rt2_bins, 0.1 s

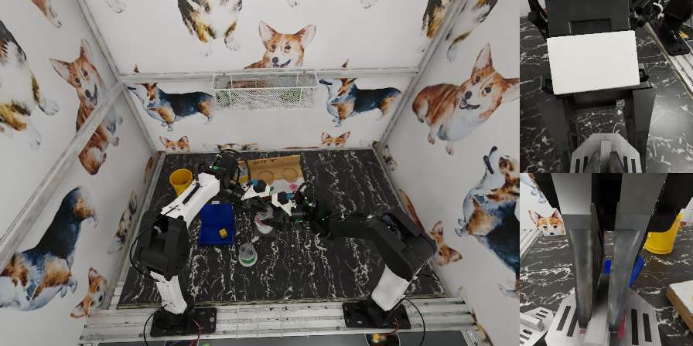R 295 39 152, 9 98 -17, 100 -9 1, 54. L 296 41 190, -19 -83 -52, -97 23 0, 8. Camera -119 58 878, 64 -1 -77, -3 -100 -1

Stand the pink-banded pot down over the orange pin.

0 128 128 128 128 128 128 137 134 127 128 129 126 148 255
